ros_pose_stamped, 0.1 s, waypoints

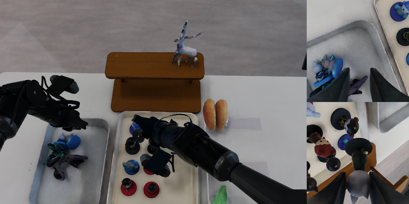R 360 48 148, 49 44 -75, 19 79 58, 25. L 373 251 151, 21 -22 -95, -39 -91 12, 22. Camera 5 -12 866, 52 7 -85, 6 -100 -4
right_pose: {position: {x: 0.3605, y: 0.0485, z: 0.1480}, orientation: {x: 0.169, y: 0.920, z: 0.277, w: 0.218}}
right_gripper: {position: 0.0252}
left_pose: {position: {x: 0.3728, y: 0.2507, z: 0.1514}, orientation: {x: 0.970, y: -0.188, z: 0.127, w: 0.089}}
left_gripper: {position: 0.0225}

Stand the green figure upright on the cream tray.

right_pose: {position: {x: 0.3620, y: 0.0141, z: 0.1458}, orientation: {x: 0.125, y: 0.953, z: 0.134, w: 0.241}}
right_gripper: {position: 0.0000}
left_pose: {position: {x: 0.3848, y: 0.2881, z: 0.1337}, orientation: {x: 0.963, y: -0.252, z: 0.091, w: 0.039}}
left_gripper: {position: 0.0229}
